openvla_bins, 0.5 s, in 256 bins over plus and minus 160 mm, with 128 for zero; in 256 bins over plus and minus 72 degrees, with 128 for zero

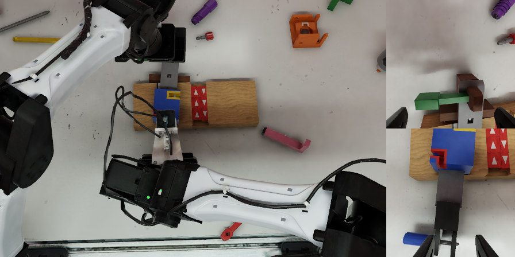R -48 65 801, -5 -22 97, 100 -3 5, 46. L -78 -158 863, 8 4 100, 100 2 -8, 91. Camera 854, 4 -31 -95

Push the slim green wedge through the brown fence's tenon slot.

128 128 128 128 128 128 127 128 128 129 128 128 128 255
